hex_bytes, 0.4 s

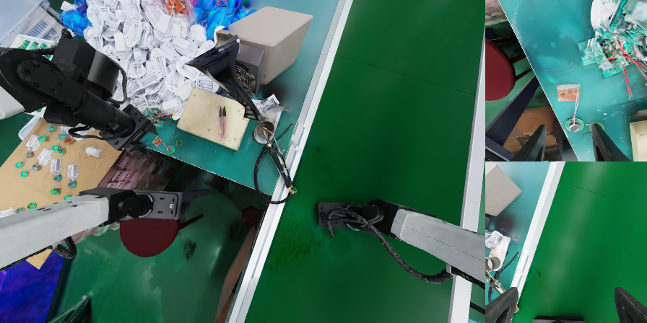R 363 136 184, 0 90 44, 100 3 -5, 94. L -293 384 138, -4 100 2, 64 1 77, 45. Camera 442, -2 99 17, 100 2 0

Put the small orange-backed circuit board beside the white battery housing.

80080080080080080000083780B8BA8047F27ED81A
